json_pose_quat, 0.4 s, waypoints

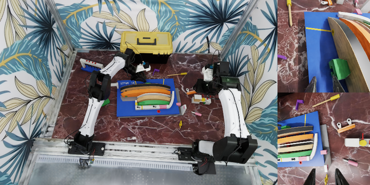R 295 -278 226, 44 23 -87, -3 -96 -27, 29. L 444 -1 68, -17 -77 -62, -98 8 16, 25. Camera -179 10 979, 50 2 -87, 5 -100 1
{"right": {"position": [0.295, -0.278, 0.226], "rotation": [0.130, -0.965, 0.046, -0.222], "gripper": 0.029}, "left": {"position": [0.444, -0.001, 0.068], "rotation": [0.365, 0.634, -0.639, 0.237], "gripper": 0.025}}

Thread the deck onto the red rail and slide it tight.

{"right": {"rotation": [0.129, -0.965, 0.046, -0.222], "gripper": 0.028}, "left": {"position": [0.442, -0.003, 0.060], "rotation": [0.360, 0.635, -0.642, 0.236], "gripper": 0.000}}
